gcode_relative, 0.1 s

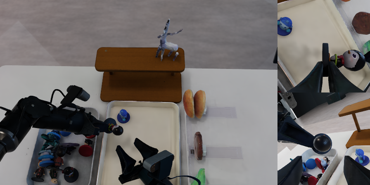R 263 57 169, 76 64 -9, 54 -71 -44, 52. L 320 138 171, 21 -66 -72, -51 -70 49, 7. Camera 5 -12 866, 52 7 -85, 6 -100 -4

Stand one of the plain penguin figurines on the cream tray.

T1 G91 G1 X1.2 Y-0.4 Z-0.9 A-0.1 B-0.2 C-0.3 S52.2
T2 G91 G1 X0.2 Y-0.1 Z0.5 A-0.1 B0.1 C0.1 S0.0
